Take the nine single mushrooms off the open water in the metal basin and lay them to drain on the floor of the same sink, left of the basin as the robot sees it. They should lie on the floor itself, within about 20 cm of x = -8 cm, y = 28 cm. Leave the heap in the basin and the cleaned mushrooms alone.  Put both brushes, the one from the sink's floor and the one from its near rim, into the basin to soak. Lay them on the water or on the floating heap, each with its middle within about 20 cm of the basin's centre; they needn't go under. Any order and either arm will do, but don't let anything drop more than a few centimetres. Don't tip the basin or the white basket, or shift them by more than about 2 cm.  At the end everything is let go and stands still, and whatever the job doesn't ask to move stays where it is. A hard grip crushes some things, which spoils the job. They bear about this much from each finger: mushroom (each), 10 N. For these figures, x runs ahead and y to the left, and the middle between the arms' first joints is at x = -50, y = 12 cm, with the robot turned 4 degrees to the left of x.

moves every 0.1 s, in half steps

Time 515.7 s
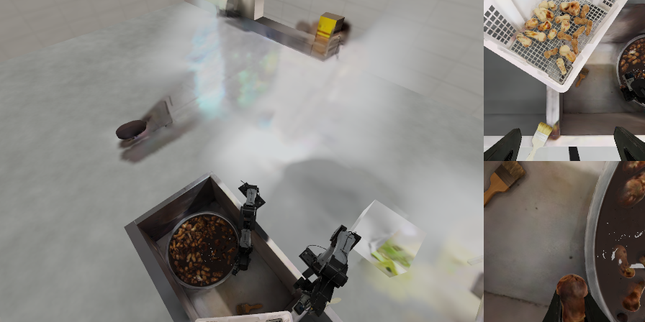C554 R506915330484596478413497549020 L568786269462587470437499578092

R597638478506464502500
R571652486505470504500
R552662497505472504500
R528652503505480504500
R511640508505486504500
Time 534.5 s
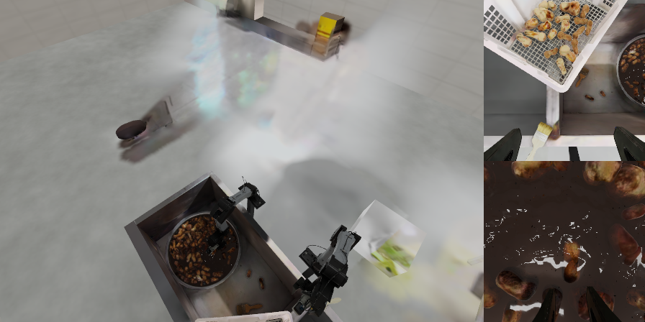C554 R459923361477593473423499564032 L568786269462588470437499578092

hold
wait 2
R494514495500504500500
R490528490500506500500
R485544486501510498500
R485552486501512498500
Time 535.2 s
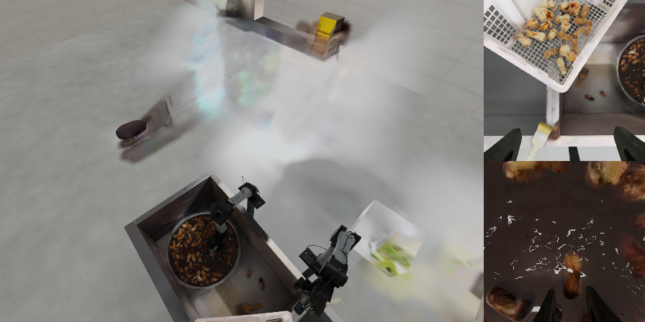C554 R457928359476593472424500565032 L568786269462588470437499578092

R489544492501510498500
R494534498501508498500
R499518502503506500500
R499508502
hold
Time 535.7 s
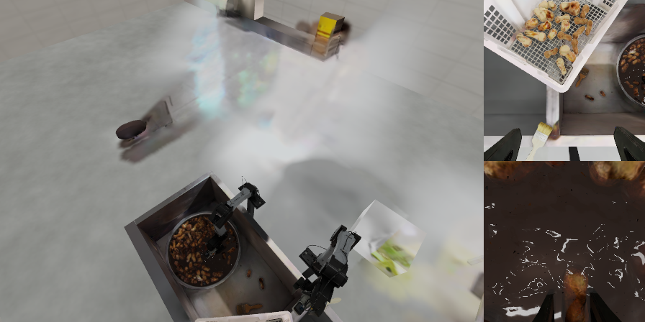C554 R456933357476593472425501566032 L568786269462588470437499578092

hold
R502502504
R502502504
R502502504
R502502504
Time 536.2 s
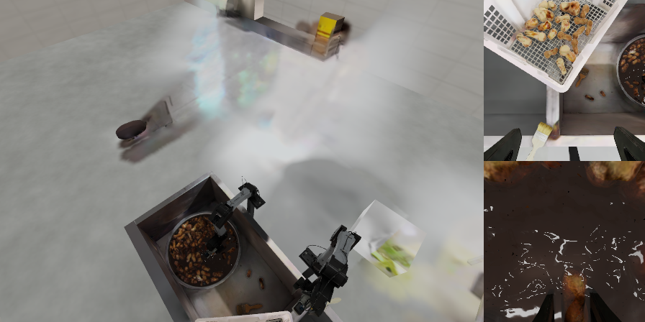C554 R456933358476593473426500567032 L568786269462588470437499578092

R502502504
hold
R500500503500500500488
R500500503500500500488
R502500501501498498494
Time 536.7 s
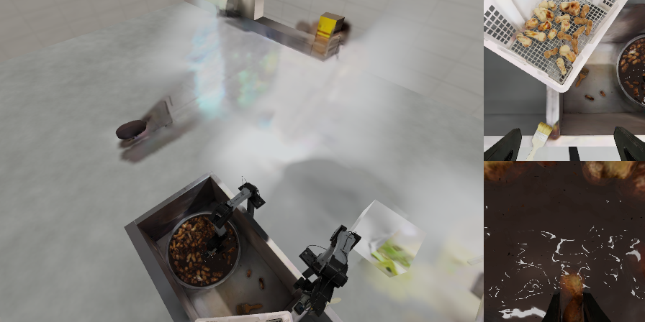C554 R456933358475593474427500568020 L568786269462588470437499578092

hold
hold
hold
R501498498500498500494
R501498498500500500494
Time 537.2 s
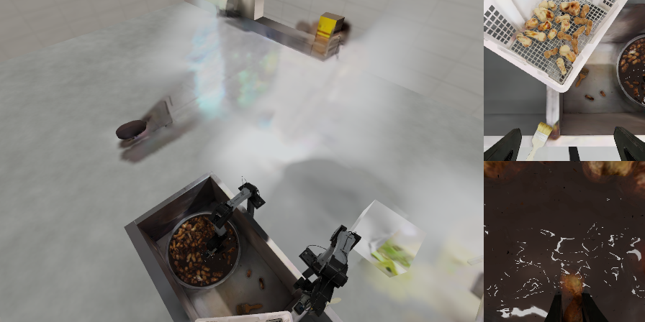C554 R456933358476594474427500568017 L568786269462588470437499578092

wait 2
R493472490496500502500
R486446482494500505500
R498424483495500504500
R504404481495500504500
R507412475495500504500
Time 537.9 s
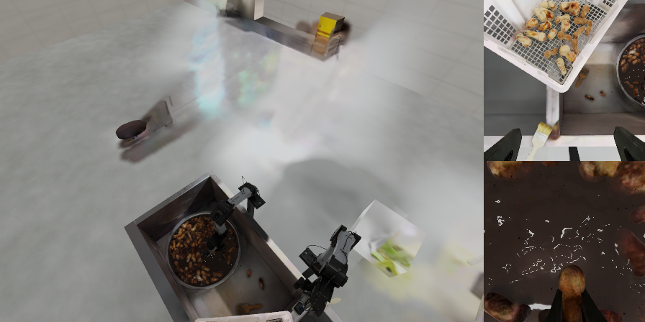C554 R458926360477594476427500568017 L568786269462588470437499578092

R514430475
R509456482
R504470488
R494472488
R492472487
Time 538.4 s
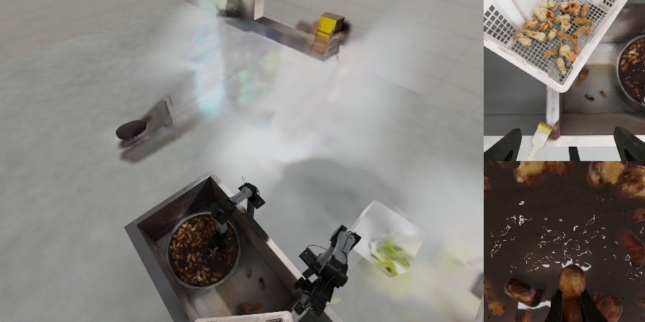C554 R460923359478594475426500567017 L568786269462588470437499578092

R492472487
R492472484
R492474484
R496484489
R500494497
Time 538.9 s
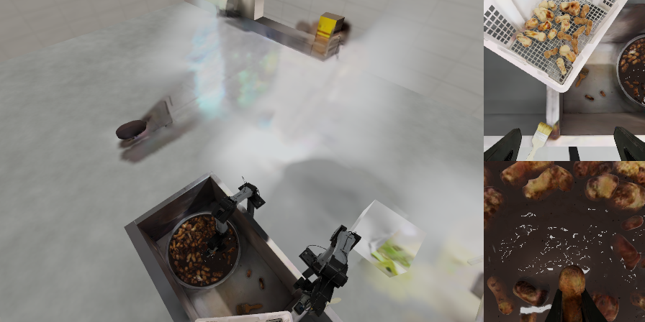C554 R459919357476593474427500568017 L568786269462588470437499578092

hold
hold
hold
R508474486
R515448474496500502500
R554434455494502501500
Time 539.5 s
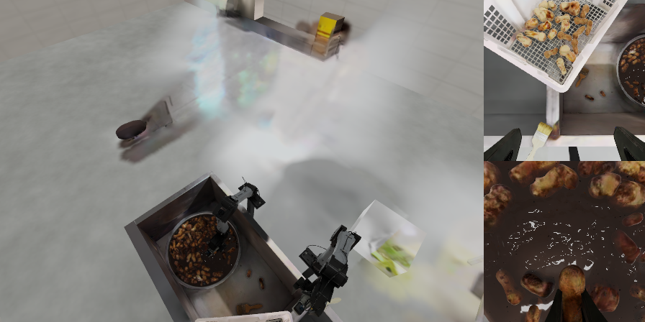C554 R462915355476593474426500568017 L568786269462588470437499578092

R588432444496504499500
R628470447502512491500
R645502451507520488500
R645528451508530483500
R635536437505536484500
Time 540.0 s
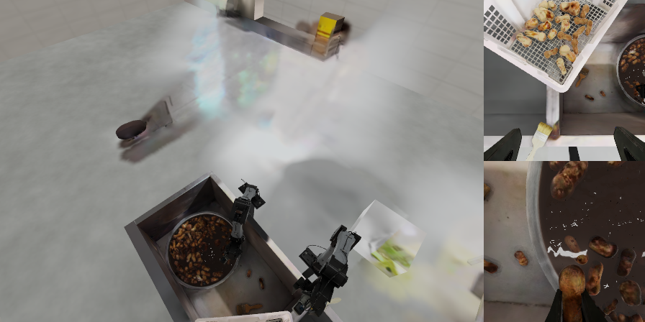C554 R491909343482596478427502569017 L568786269462588470437499578092

R626560430504540485500
R625588447508542483500
R619614459510540483500
R612624462512538484500
R595638464510534487500
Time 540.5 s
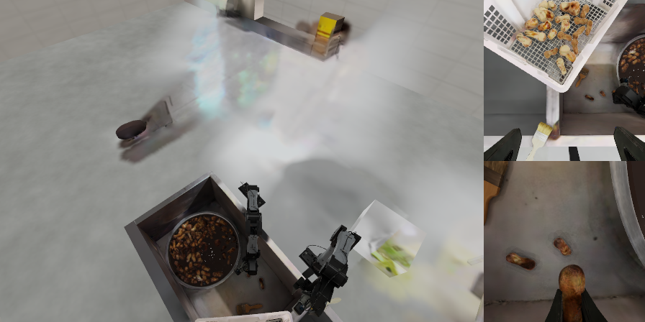C554 R518924328487598486441504581017 L568786269462588470437499578092

R585648467507528488500
R563648483504522491500
R544644495506516492500
R522622507506510495500
R511604508505506496500
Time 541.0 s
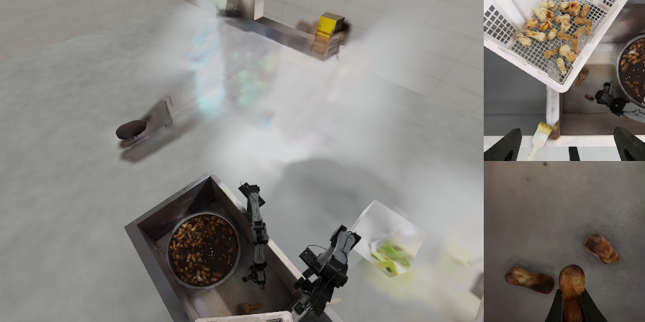C554 R529948321489599487449506586017 L568786269462588470437499578092

R503580512505504496500
R502566514
R501550518
R500540523505500496500
R501534526507500498500
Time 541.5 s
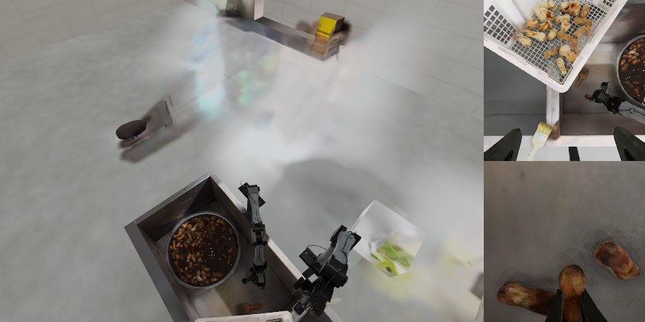C554 R529954319489599487450506587017 L568786269462588470437499578092

R501534528507500498500
R499534527507500498500
R501534528507500498500
R499530527507500498500
R500518517
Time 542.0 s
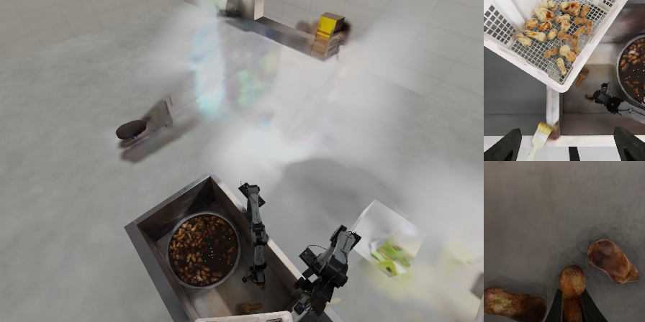C554 R529958323490599490450504587017 L568786269462588470437499578092

R500506503
R499498494
R499498494
hold
hold
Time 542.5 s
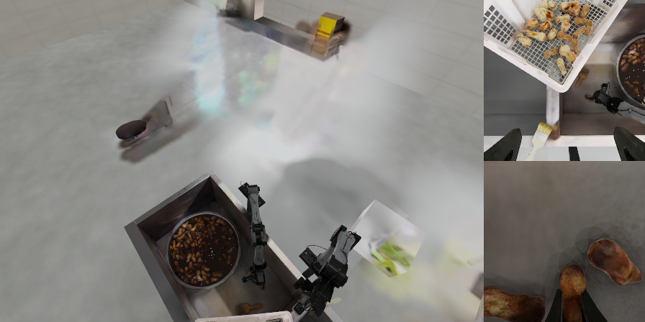C554 R530958323491599489450505587017 L568786269462588470437499578092

R497498500500500500514
R497498500500500500514
R500470487497500500508
R499442474493500500500
R496410472493500500500
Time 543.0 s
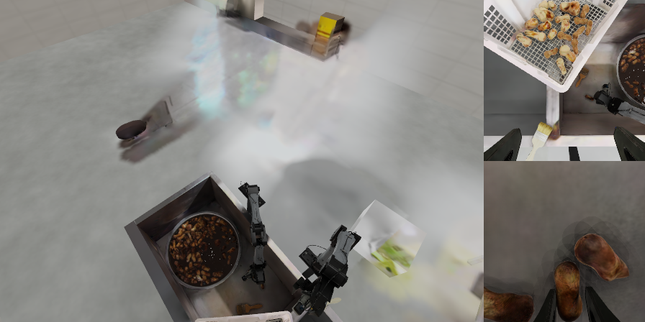C554 R529957326490599493450501587030 L568786269462588470437499578092

R493378452486500499500
R482342451481492498514
R465324466483484500514
R441332495486458499506
R426350512487434500500
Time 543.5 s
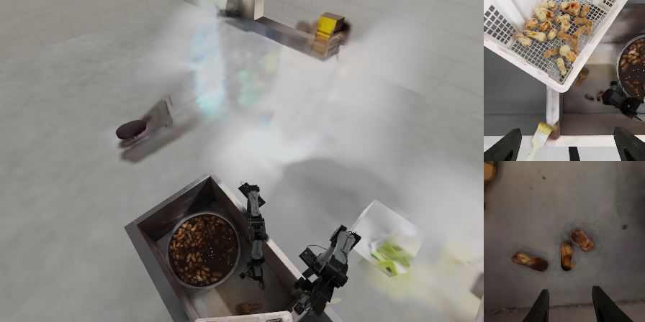C554 R524931326493599486443507582044 L568786269462588470437499578092

R421384528490414503500
R426406532489400504500
R430424532486394505500
R434432530485392506500
R432438526481392508500
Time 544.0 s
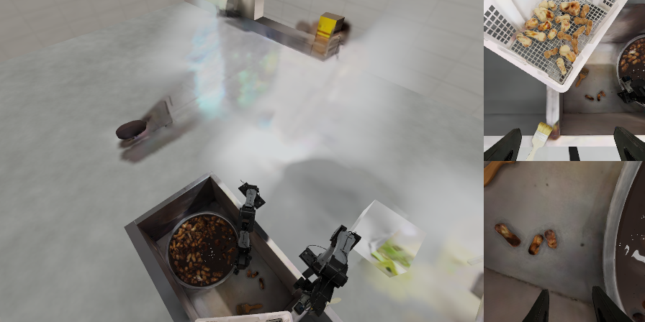C554 R507918336501598481409509541044 L568786269462588470437499578092

R431444525477394507500
R429458531477396507500
R428472538476398509500
R421478538473400509500
R414478538470404510500
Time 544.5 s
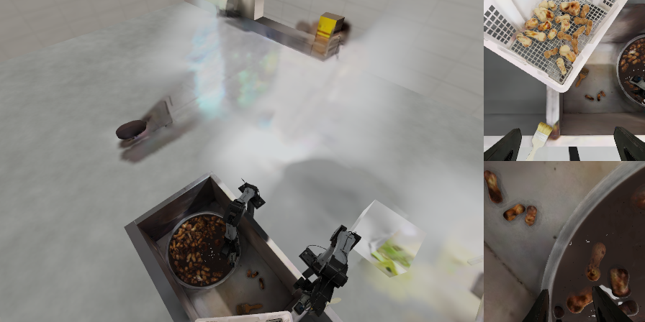C554 R490916347511596476401508487044 L568786269462588470437499578092

R405488536470420510500
R406502542476436509500
R425520533484454505500
R445538526489468502500
R479540511493476500500
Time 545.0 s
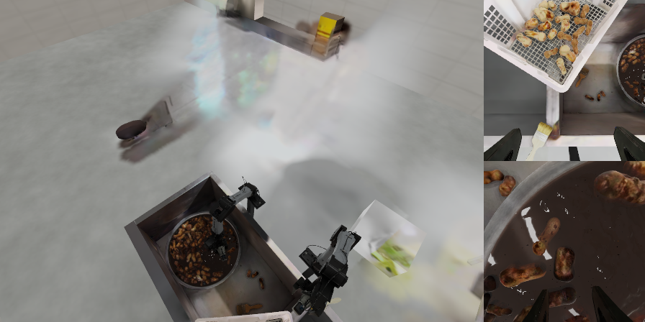C554 R471919354514594470408501461044 L568786269462588470437499578092

R497534500494484498500
R506518495494488498500
R506506495494492498500
R506500495494494498500
R505498494495496496500
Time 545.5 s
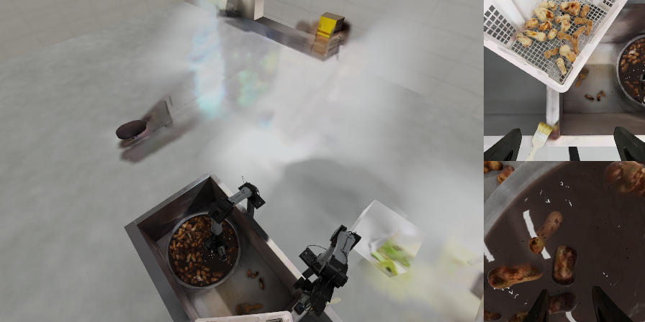C554 R471923355516594470410501457044 L568786269462588470437499578092

R504498495495496496500
R505498496495496496500
R506500499
R504502501
hold
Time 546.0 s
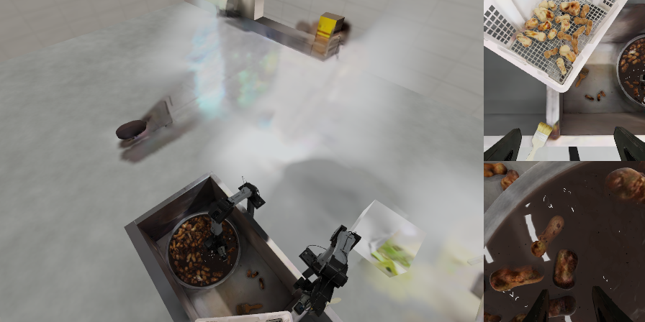C554 R472923354517593468411501455044 L568786269462588470437499578092

hold
hold
hold
R502514497
R507526490
R511544486
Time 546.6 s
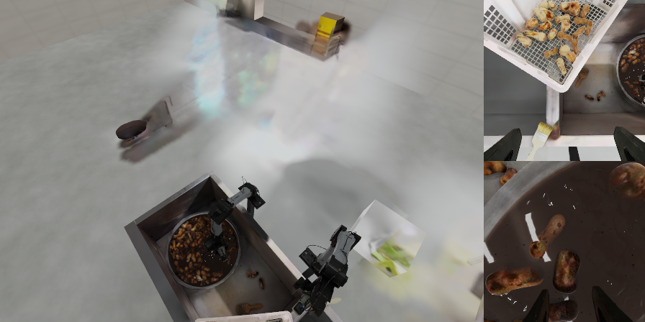C554 R472926354518593468411502455044 L568786269462588470437499578092

R513552480
R513544477
R514532478
R509514482
R505504484
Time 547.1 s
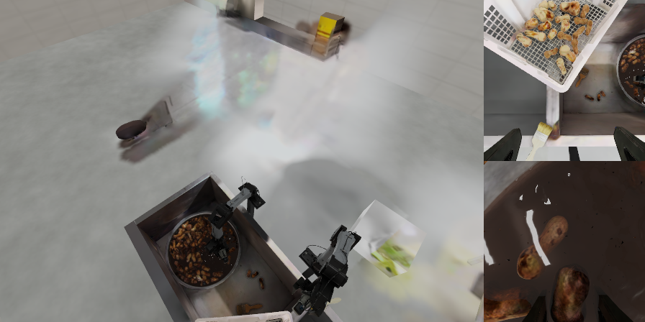C554 R473933352519593469411503455044 L568786269462588470437499578092

R502498487
R504498488
R504500488
R504500488
R504500491
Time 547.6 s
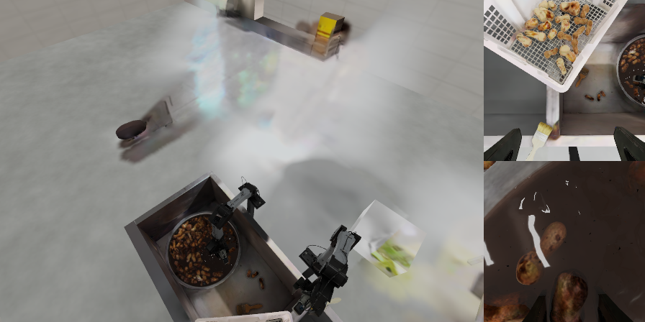C554 R473933351518593468411502455044 L568786269462588470437499578092

hold
hold
hold
hold
R499500502500500503485
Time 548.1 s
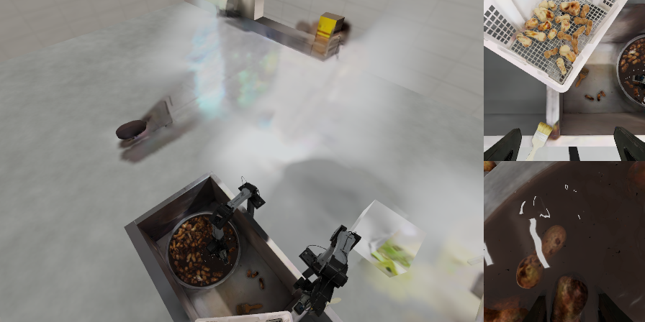C554 R473933351518593468411502455040 L568786269462588470437499578092

R499500502500500503485
R500500503502500501492
R504500505
R502500504
R504500505
R504500505501500498494
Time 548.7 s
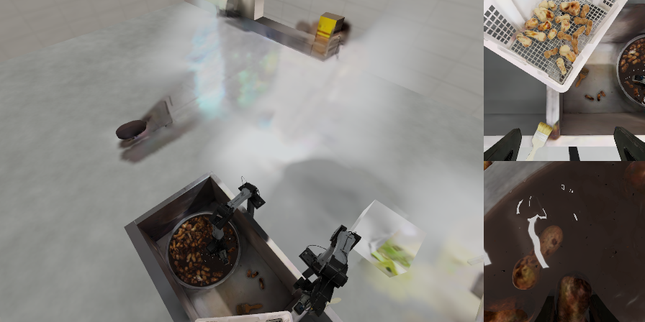C554 R473933350516593468410500455028 L568786269462588470437499578092

R504500505501500498494
R503500502
hold
R495474494497500500500
R489448484495500504507
R496424482495500504500
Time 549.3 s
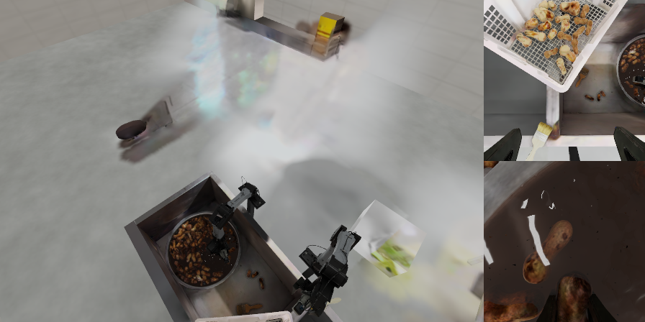C554 R475932353518594470410503455027 L568786269462588470437499578092

R498404473495500504500
R500412467495500504500
R499428469495500504500
R497454478495500504500
R492468484
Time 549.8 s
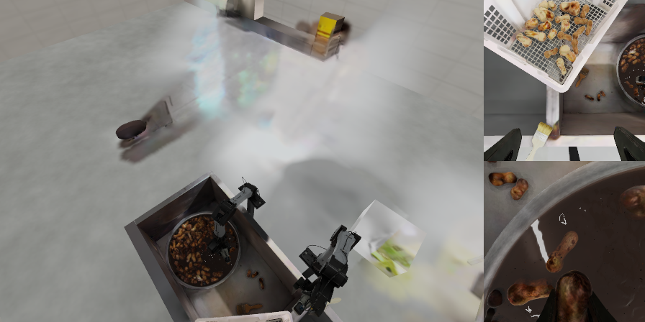C554 R478922351519594470411504455027 L568786269462588470437499578092

R488472483495502504500
R486472479494500505500
R486472479494500505500
R486470479494500505500
R486474482495500504500
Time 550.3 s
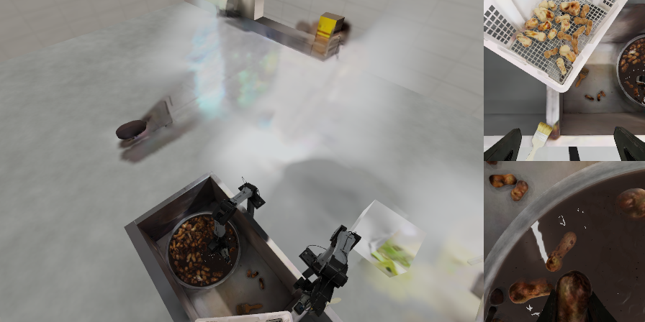C554 R477920350518593469411502455027 L568786269462588470437499578092

R491482488
R496494495
hold
hold
R505472484496500502500
R510444470495500504500
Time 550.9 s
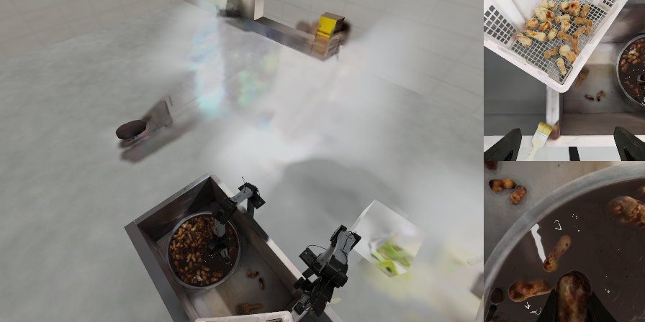C554 R477917349517593468411501455027 L568786269462588470437499578092

R552432451494502501500
R585436437496504499500
R625484431496508495500
R638524427496514495500
R632568432499520492500
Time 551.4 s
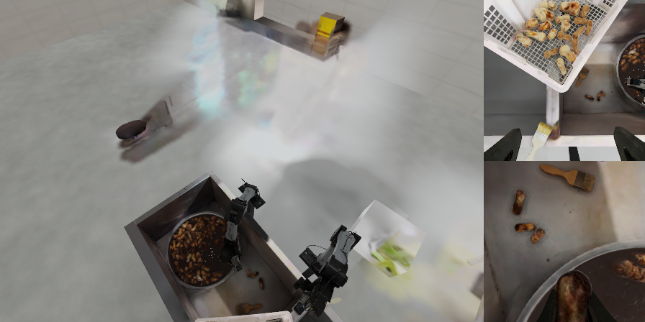C554 R498907330517590460412495453027 L568786269462588470437499578092

R622606445501524488500
R605644457503526490500
R593656460502526491500
R577662458500522493500
R567664458502520494500
